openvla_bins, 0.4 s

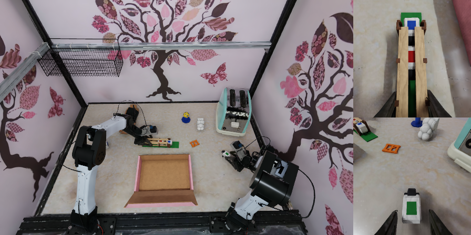R 284 205 930, -56 -12 82, 74 -51 44, 44. L -148 138 1006, 64 52 56, -4 76 -65, 39. Camera 879, 0 -65 -76

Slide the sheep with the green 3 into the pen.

127 128 127 128 127 128 109 128 128 128 128 128 128 55
